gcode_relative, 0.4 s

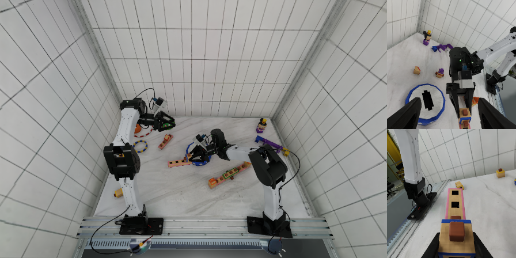R 297 77 158, -33 94 -11, 90 28 -34, 31. L 399 164 323, 7 -97 -25, -90 -17 39, 62. Camera -129 61 893, 65 0 -76, 0 -100 0

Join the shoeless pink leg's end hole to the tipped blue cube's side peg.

T1 G91 G1 X-40.4 Y27.6 Z-16.6 A0.3 B-8.5 C5.5 S0.0
T2 G91 G1 X0.1 Y0.1 Z-0.3 A0.0 B0.0 C0.0 S63.1
